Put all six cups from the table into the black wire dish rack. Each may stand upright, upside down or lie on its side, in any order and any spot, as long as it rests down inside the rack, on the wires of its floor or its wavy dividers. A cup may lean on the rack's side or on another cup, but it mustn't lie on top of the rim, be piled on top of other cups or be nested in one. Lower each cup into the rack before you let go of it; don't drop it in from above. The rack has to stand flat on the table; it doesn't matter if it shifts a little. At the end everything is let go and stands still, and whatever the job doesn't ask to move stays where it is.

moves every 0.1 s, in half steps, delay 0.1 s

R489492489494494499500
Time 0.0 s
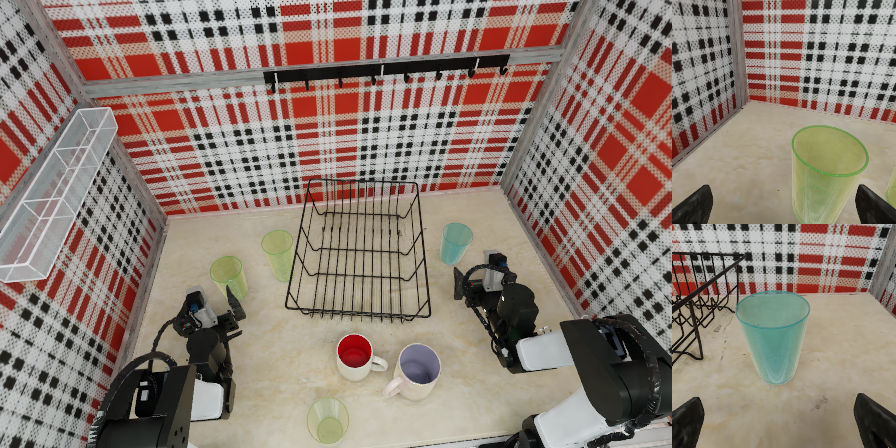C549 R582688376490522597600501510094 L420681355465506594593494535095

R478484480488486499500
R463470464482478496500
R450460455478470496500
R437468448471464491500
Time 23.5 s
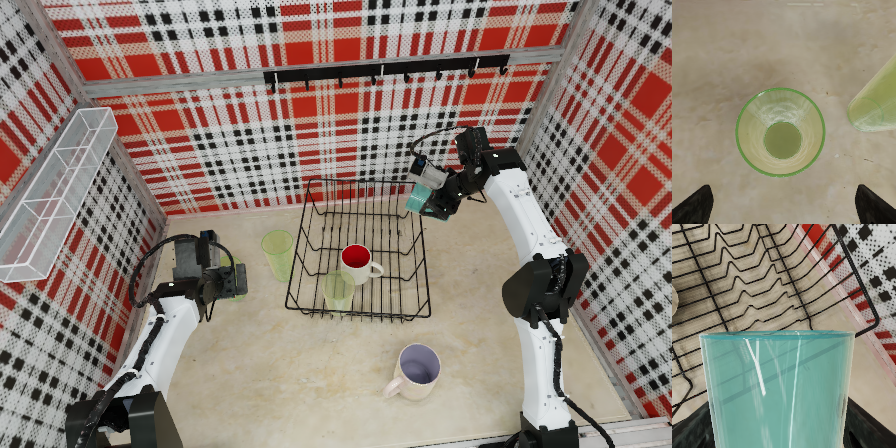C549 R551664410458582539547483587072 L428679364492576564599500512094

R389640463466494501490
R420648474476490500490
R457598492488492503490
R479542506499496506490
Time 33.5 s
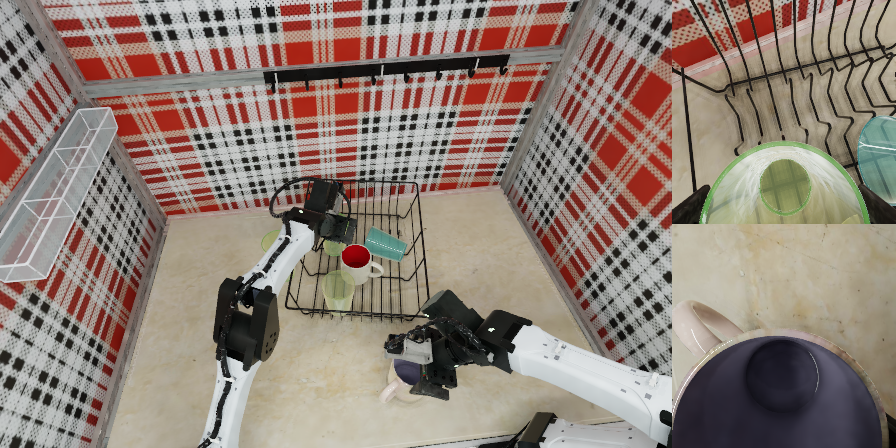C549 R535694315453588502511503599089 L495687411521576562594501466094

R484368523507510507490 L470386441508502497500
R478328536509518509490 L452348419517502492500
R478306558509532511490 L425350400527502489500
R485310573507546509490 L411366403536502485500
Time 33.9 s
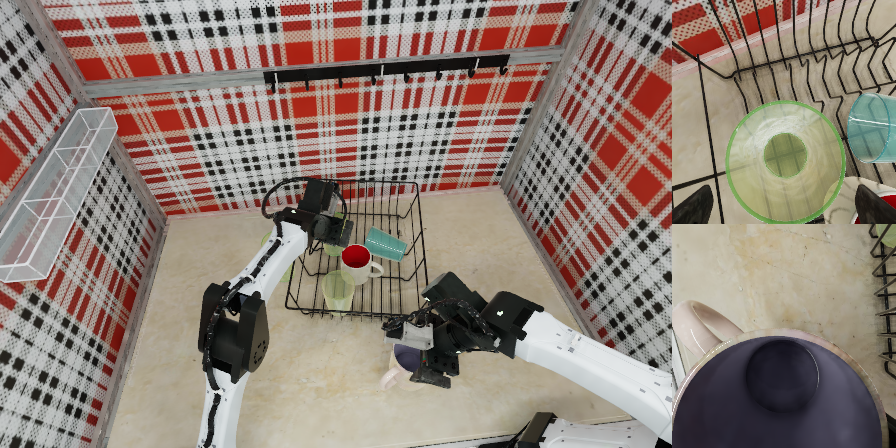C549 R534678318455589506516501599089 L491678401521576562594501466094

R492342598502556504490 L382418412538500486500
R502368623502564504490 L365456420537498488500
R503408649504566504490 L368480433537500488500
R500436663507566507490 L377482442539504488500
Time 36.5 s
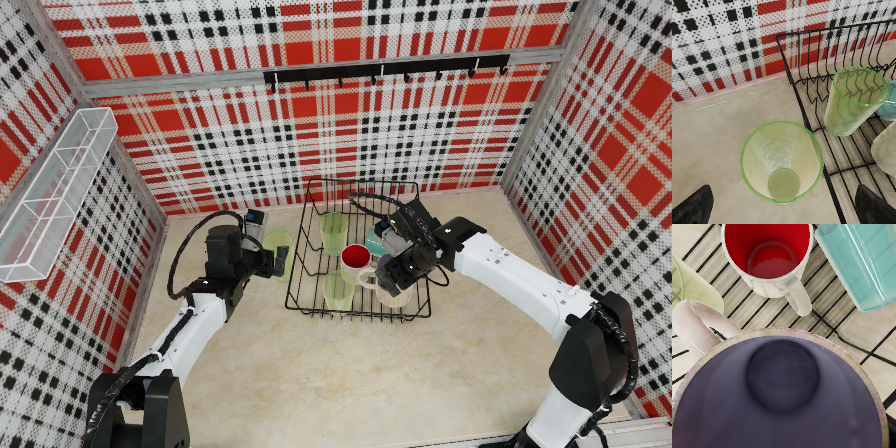C549 R530676363474592531578501562089 L456668381526549583595500470094

R477446528523500514490 L498506496
R477446528523500512490 L498506496
R477446528521498514490 L498506496
R477446528521498514490 L498506496
R477446528521498514490 L498506496
R477446528523498512490 L498504496
R477446528523500512490
R477446528523500512490
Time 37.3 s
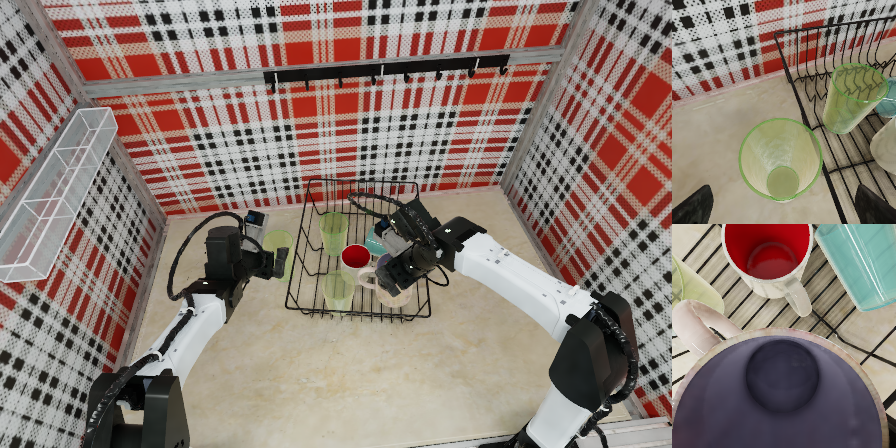C549 R530676363474592531578501562089 L456668380527550582595500469094

R500500500500500500490 L500500500
hold
hold
R495488508
R490476515510500505490
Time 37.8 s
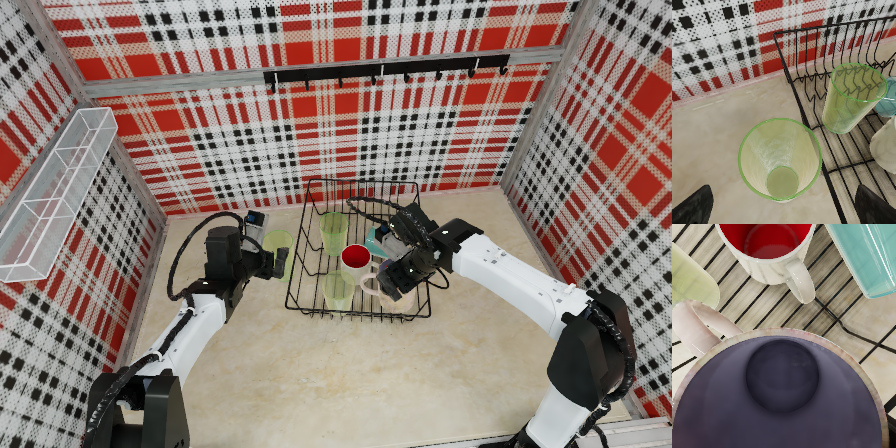C549 R531679361477594527578501562089 L456668380527550582595500469094

R488474517511500507490
R490474517511500507490
R482476524521502514490 L503528512
R473480531532506521490 L506554525
R468490535536506524490 L511564551
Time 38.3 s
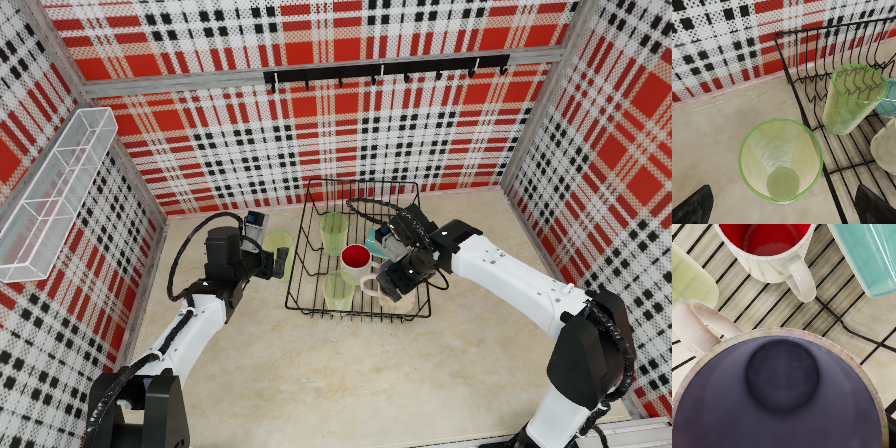C549 R531681361477594527578502562089 L456669381527549583595500469094

R462482538542506526490 L517560572500498500500
R457468546543504528490 L521530574
R459466546540502526490 L521494576510496499500
R464474541532500521490 L522470564514498499500
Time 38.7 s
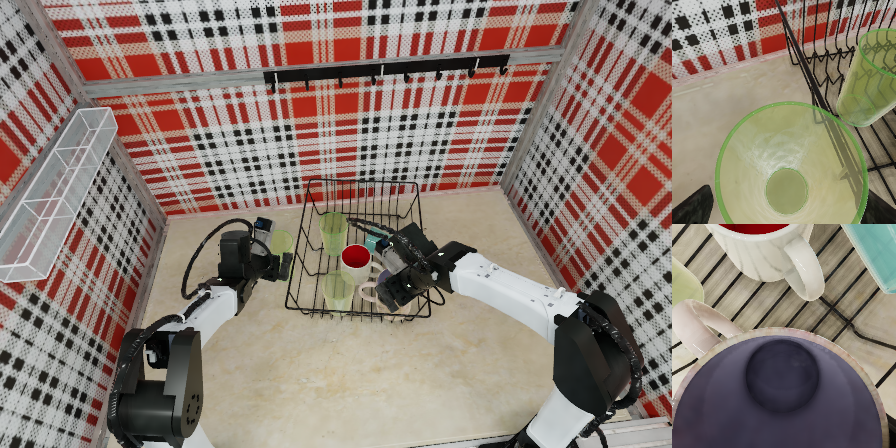C549 R530689361474591534580500560089 L457684389526554580595499469094

R470480535525500516490 L521472552512498497500
R477480526521500512490 L517484536508496499471
R482482522517500510490 L512492525504496498471
R484484519515500508514 L510490519502496498485
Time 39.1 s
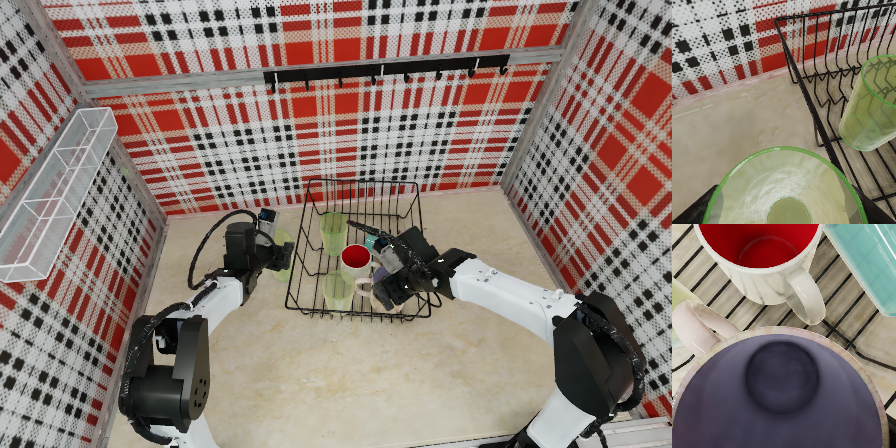C549 R528690364470587539580501560089 L459682395527550582595500469081

R486484515514500505507 L510490519502496498486
R489480513512500505506 L503460514500498498486
R491476509510500503500 L495430508500500500486
R500450496510500505500 L488374503500502500490
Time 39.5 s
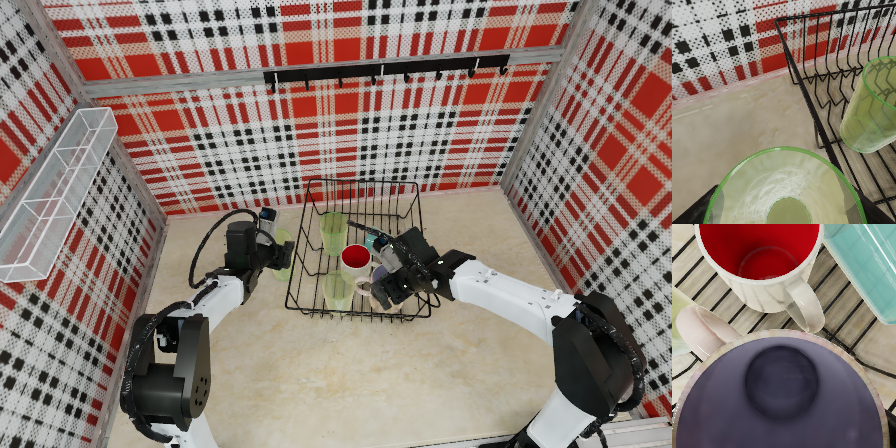C549 R527690365468585541580501560094 L459681395527551582595500469080

R510422485512500505500 L484324498502504500490
R539414452513498507500 L501290488504504500490
R566416424513496509500 L522280476504502500490
R584432438515500510500 L583334458500498500490
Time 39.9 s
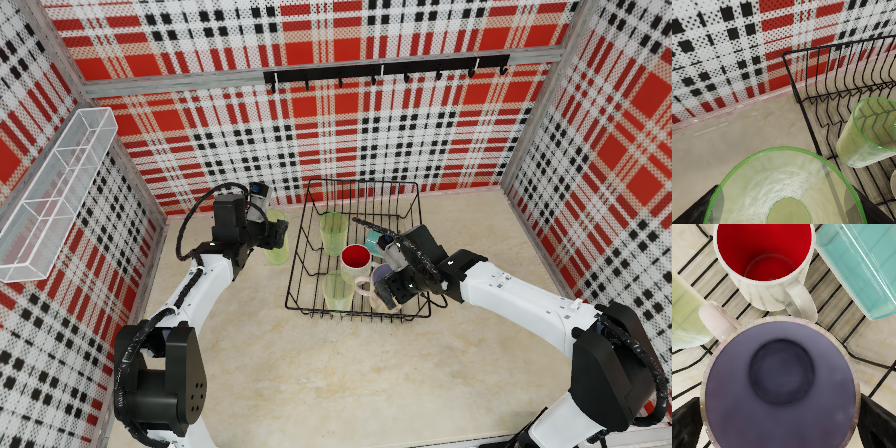C549 R530682361466583544580501560094 L457660398527551582595500469080

R590446467515504508500 L626398448494490499490
R595440531519512510500 L648490442490484497490
R600430568521516510500 L638542447492474497490
R590424583523516510500 L574578461500468498490
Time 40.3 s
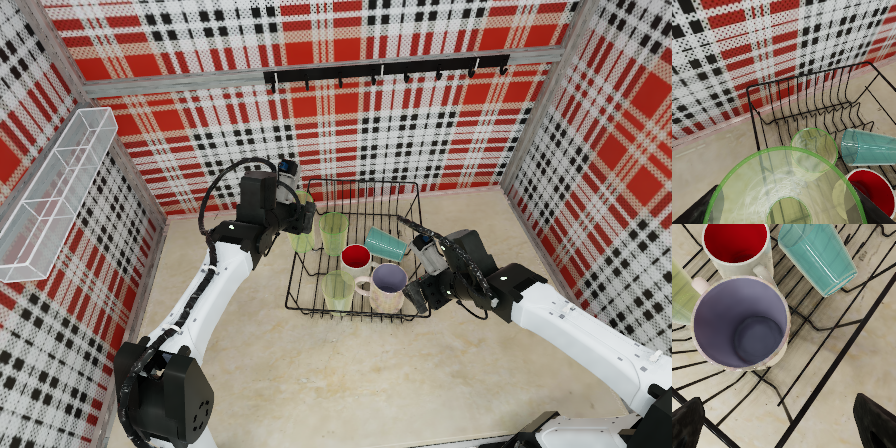C549 R546673358466578552584501554094 L479648391530552580594500465080

R572414585525512511500 L529588473508466497490
R532426559521502508500 L490534495517470496490
R506450537516496504500 L485468513523476492490
R490472517510492501500 L494416523529484489490
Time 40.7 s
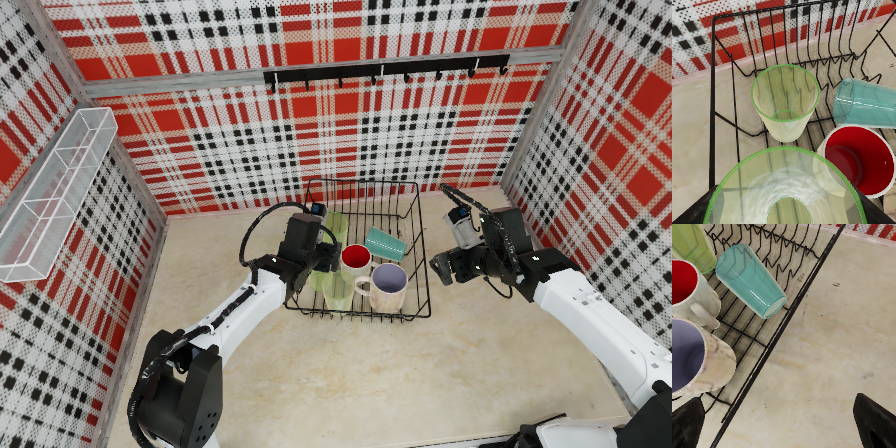C549 R560665369469573562590501543094 L487671383520561577596502473080

R489478513510492501500 L498416520527488489490
R489476513510494501500 L499426512521490492490
R491476513510494501500 L499432508519492492490
R491476513510494501500 L499434506517492494490
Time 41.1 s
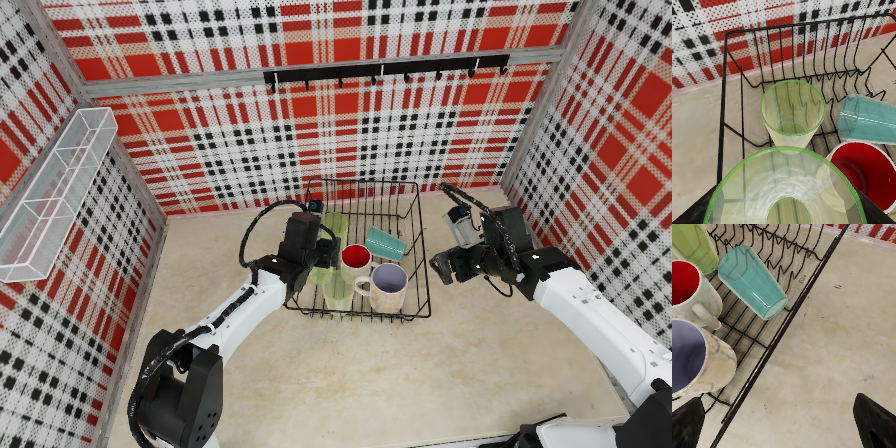C549 R560665369469573561590501545094 L486669385519557580597501476080

R491476513510494501500 L499434506517492494490
R493476513510496501500 L499436506517492494490
R493476513510496501500 L497436506517492494490
R493476513510496501500 L499436506517494494490
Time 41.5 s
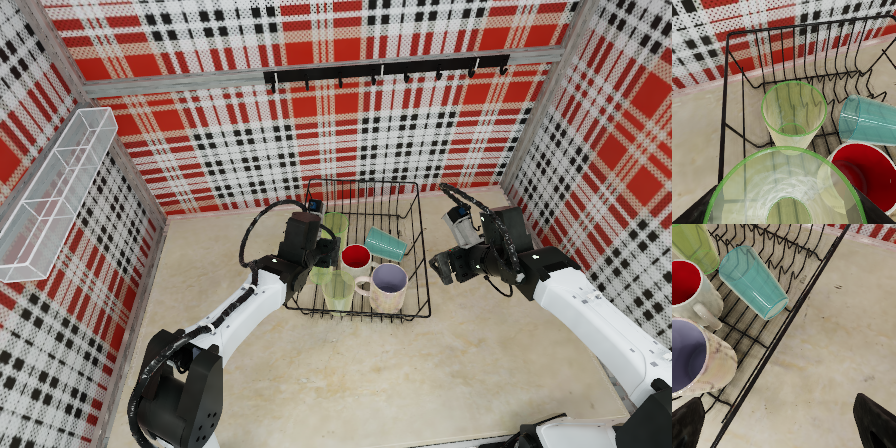C549 R560665369468573561589501545094 L486669386518557580597501477080

R493476513510496501500 L499436506517494494490
R493476513510496501500 L499436506517494494490
R493476513510496501500 L500436504517494494490
R493476513510496501500 L502436504517494494490
R493478513508496503500 L499442506515494493490
R495486510506498503500 L499452506513494495490
R497492508 L502458504511496495490
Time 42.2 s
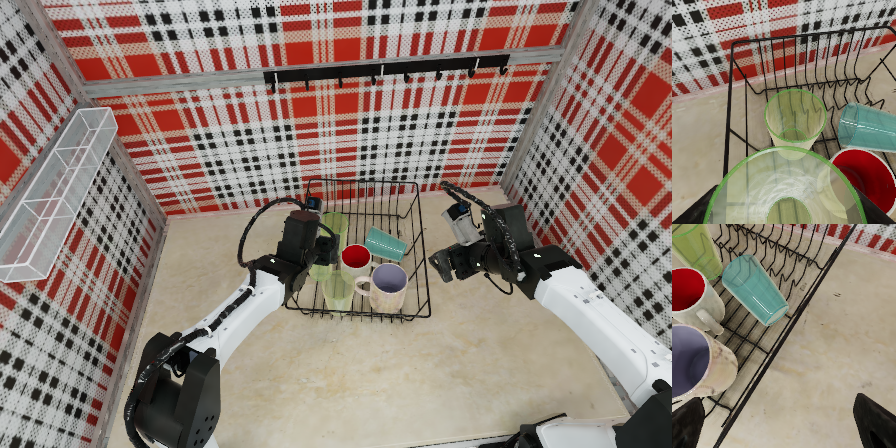C549 R559663370467571563589500546094 L486666386518554582598501478080

R497494506 L502458504511496495490
R497496506 L502458504511496495490
R499494506 L502458504511496495490
R499494506 L502458504511496495490
R500494504 L502460504510496497490
R498494504 L504466504508498497490
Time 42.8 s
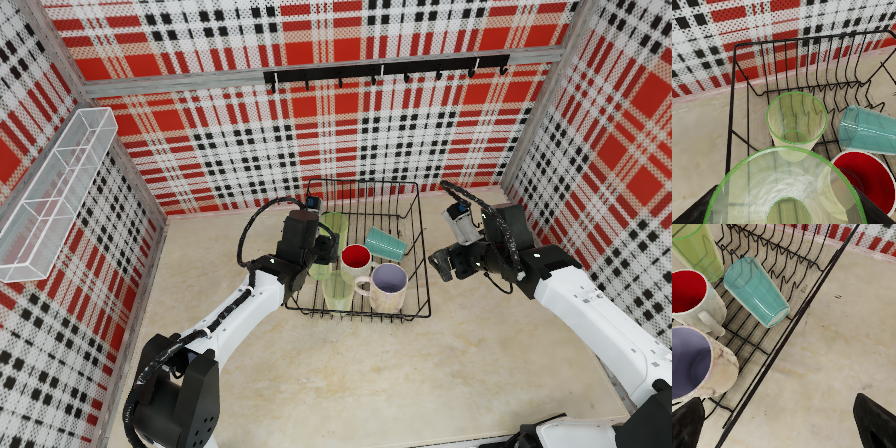C549 R559663370467570563588500547094 L485665386517553583598500479080

R499494506 L504476504506498499490
R499494506 L504486502
R499496506 L504492502
R500494504 L504492500
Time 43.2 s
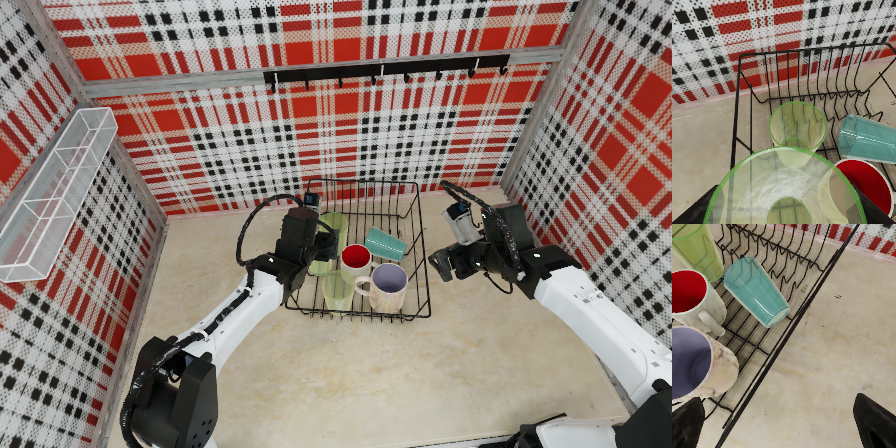C549 R559663370467570563588500547094 L485662386517551585598500480080

R500494504 L504492502
R500494504 L504492500
R499494506 L504492500
R499494506 L504492502
R498496504 L504492500
R498494504 L504492500
R500496504 L504492500
R500496504 L504492500
R500496504 L507514495500502498490
R500496504 L507536487500502496490
R500496504 L507562487
R500496504 L504588484496500498490
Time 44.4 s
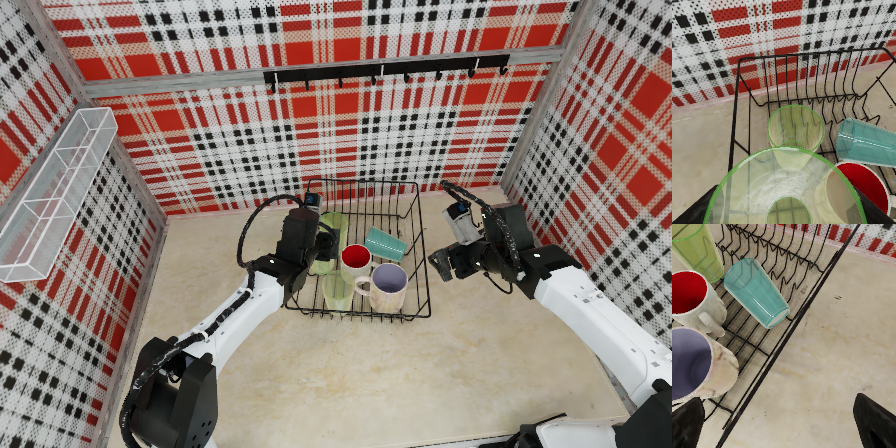C549 R559663370467570563588500547094 L486662386518549585598499480080

R500496502 L503586490
R500498502 L502574496
L502564500
L502564500
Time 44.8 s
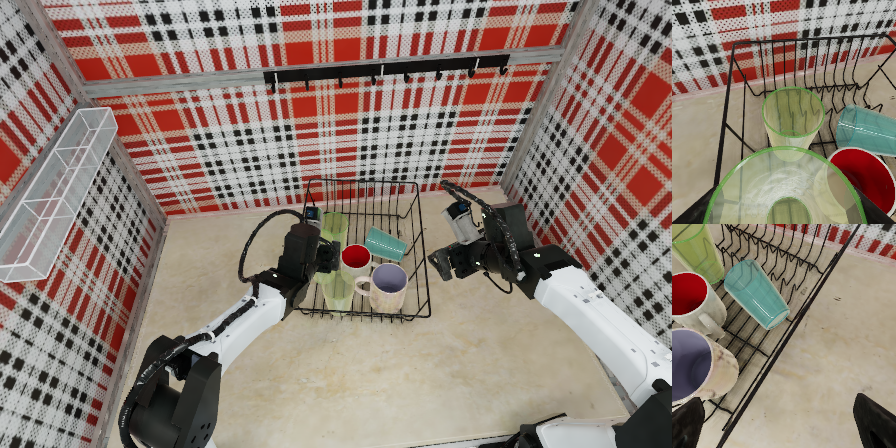C549 R559662370466570563588500547094 L486669384519548586598498480080

L500566498492500503490
L500568498489500505490
L500568498487500505516
L498570496487500507516
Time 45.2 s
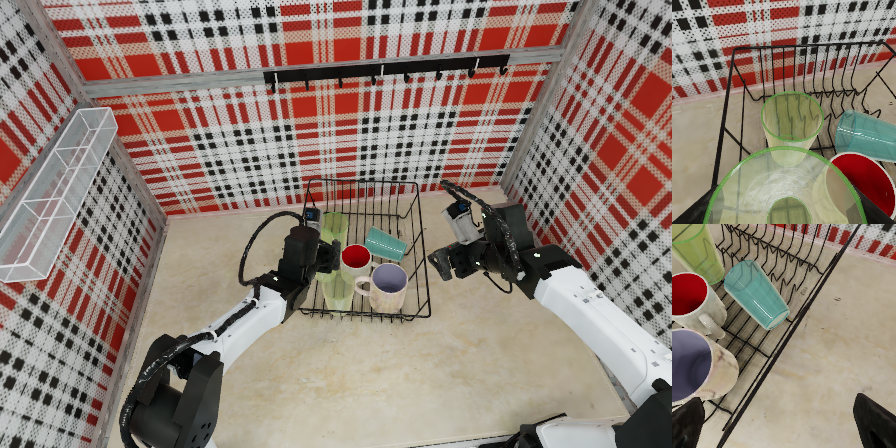C549 R559662370466570563588500547094 L487669385519545587598497480081

L499566494487500507512
L497568492483500508500
L496538483481502508500
L492504477481502508500
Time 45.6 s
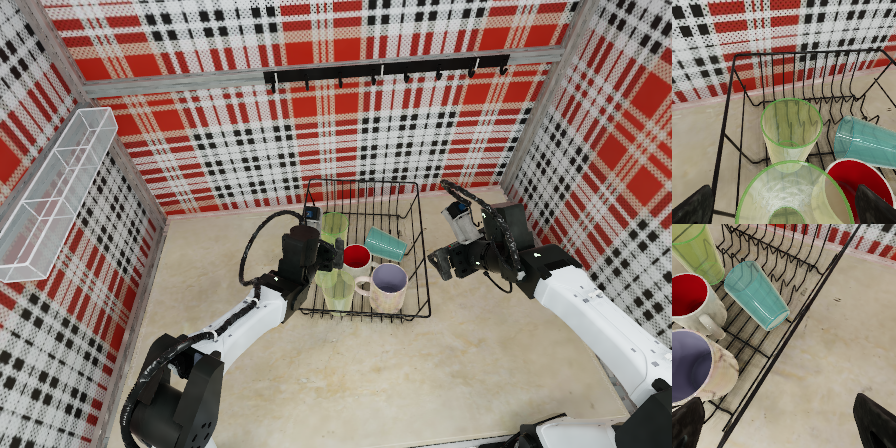C549 R558662370466570563588500547094 L487668385519543588598496480094

L484458478477500508500
L476414480475500508500
L451434471469500509500
L426490455458502514500
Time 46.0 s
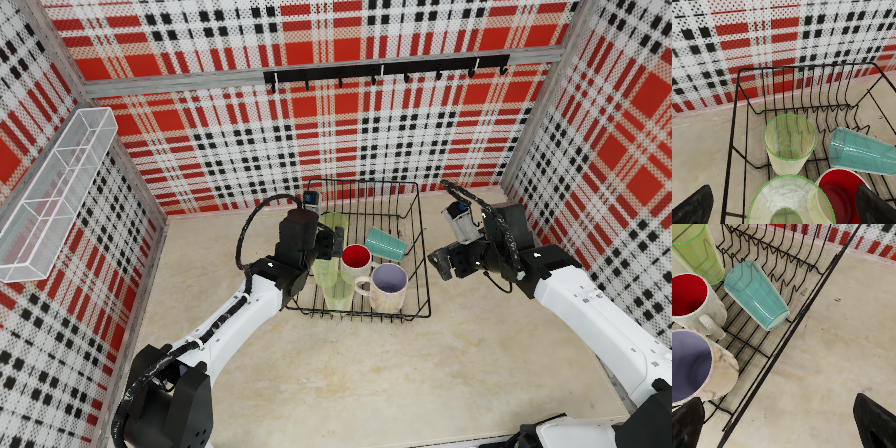C549 R558662370466570563588500547094 L487652385519543588598496481094

L382582428442500518500
L362634412434502522500
L367644406436506520500
L383636404440508516500
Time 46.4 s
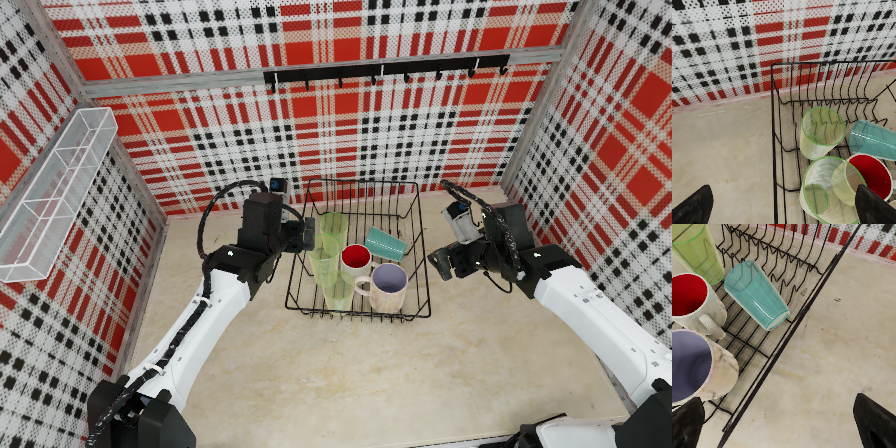C549 R558662370466570563588500547094 L468649379513555583599498486094

L435610429453512509500
L477590449463514506500
L504576464472514503500
L507570471474510501500
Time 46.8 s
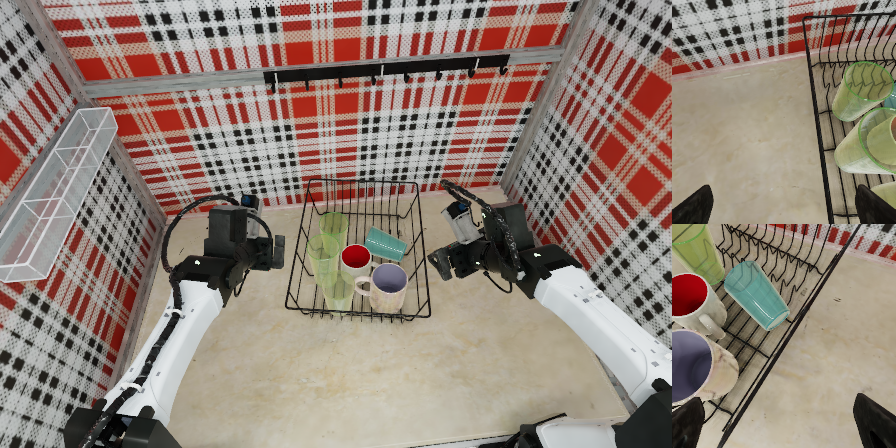C549 R558662370466570563588500547094 L455655372509565576599501488094

L505568472476508502500
L503564472476508502500
L503564474476506502500
L503564474476506502500
L503562474476506502500
L501562474478506502500
L501562474478506502500
L503562474478506502500
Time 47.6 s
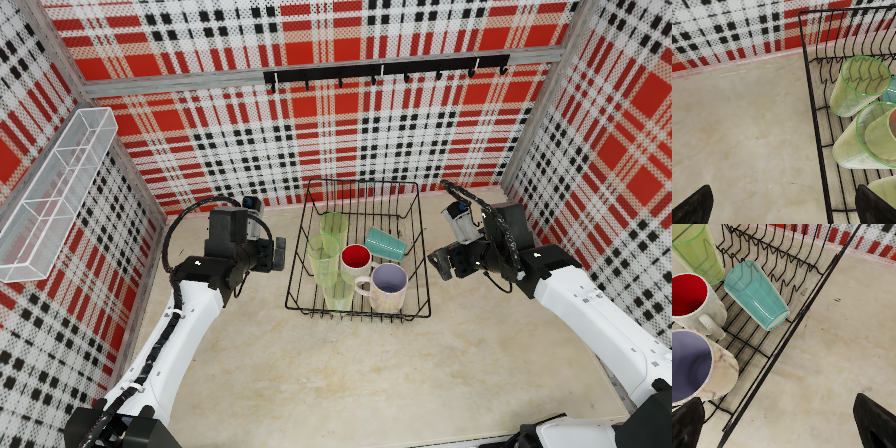C549 R558662370466570563588500547094 L455656372510566575599501486094

L502562476478506502500
L502560476478506502500
L502560476478506502500
L502560476478506502500
L502562476478506502500
L502560476478506502500
L500556478480506502500
L502548482482504502500
L502548482482504502500
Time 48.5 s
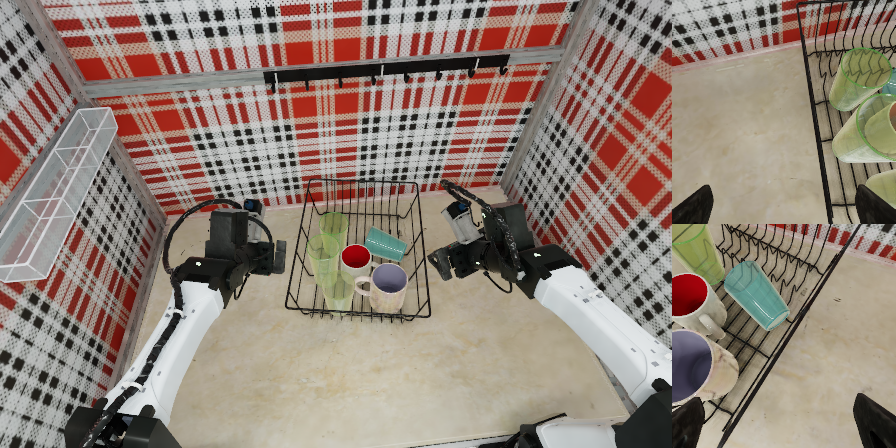C549 R558662370466570563588500547094 L456658371511567573599501485094

L502546482482504500500
L500546484484504500500
L499544486484504500500
L502544484484504500500
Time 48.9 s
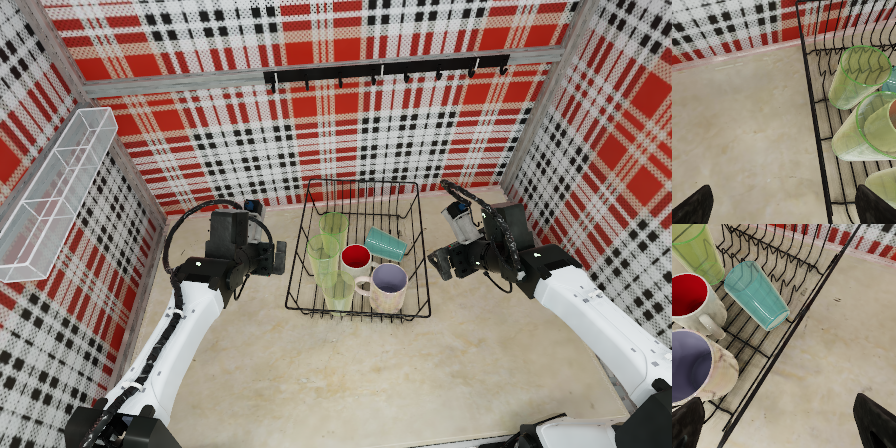C549 R558662370466570563588500547094 L456658370511568573599500485094

L502544484484504502500
L502544484484504502500
L501544486484504502500
L499544486484504500500
L499544486484502500500
L499544486484502500500
L501544486484504500500
L501544486484502500500
L500500500500500500500
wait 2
L498504500
L500508500
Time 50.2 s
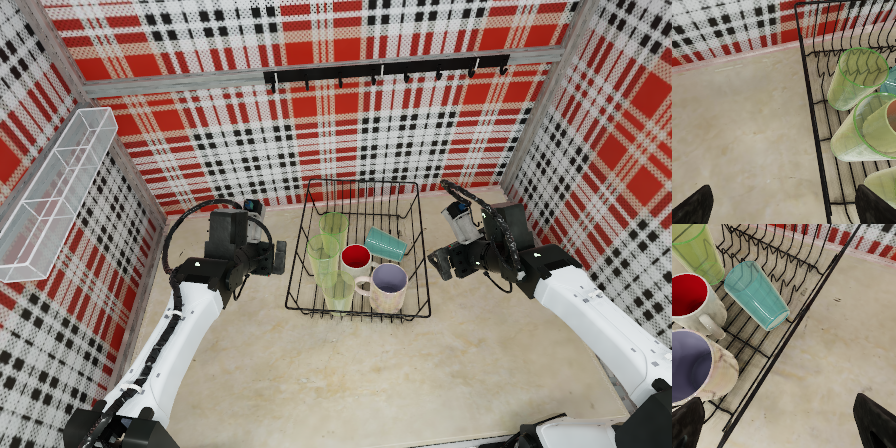C549 R558662370466570563588500547094 L456657370511567573599500484094

L500508500
L500508500
L500508500
L502508500
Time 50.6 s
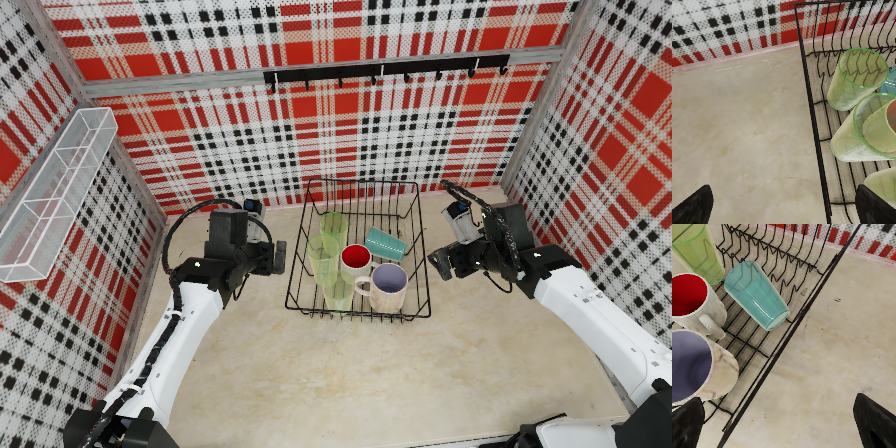C549 R558662370466570563588500547094 L456657370511567573599500484094

L502508500
L500508500
L500508500
L500508500
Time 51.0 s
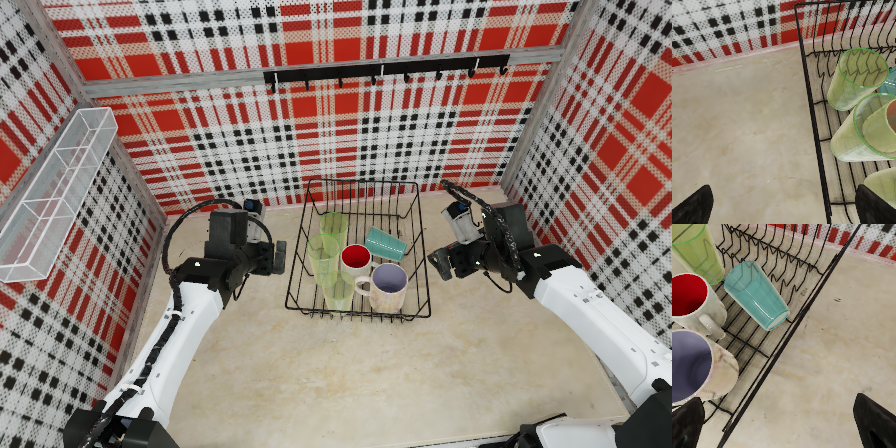C549 R558662370466570563588500547094 L456657370511567573599500484094

L500508500
L500508500
L502508500
L502508500
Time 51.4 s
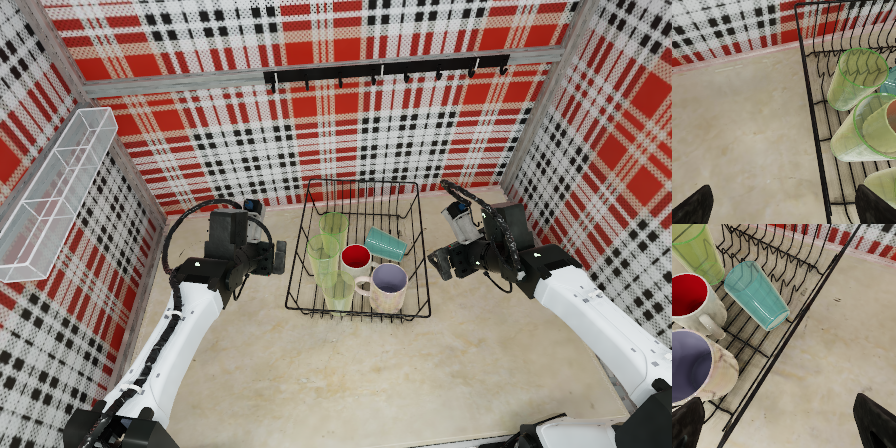C549 R558662370466570563588500547094 L456657370511567573599500484094

done
